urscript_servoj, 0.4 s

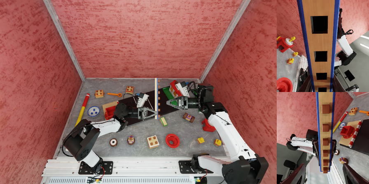R joints 6 69 66 -32 -73 21, 255 -114 332, 13 98 -18, 54 -22 -81, 65. L joints -38 91 42 69 57 -72, 219 -45 284, -11 -98 18, -54 22 81, 31. Camera -119 58 886, 63 -1 -78, -1 -100 1
servoj([0.1068, 1.2077, 1.1462, -0.5669, -1.2751, 0.3612]) # right
rq_move(76) # right
servoj([-0.6556, 1.5951, 0.7316, 1.2053, 0.9952, -1.2541]) # left
rq_move(169) # left

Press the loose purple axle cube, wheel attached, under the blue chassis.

servoj([0.1558, 1.2104, 1.1147, -0.4585, -1.2344, 0.4467]) # right
rq_move(77) # right
rq_move(255) # left
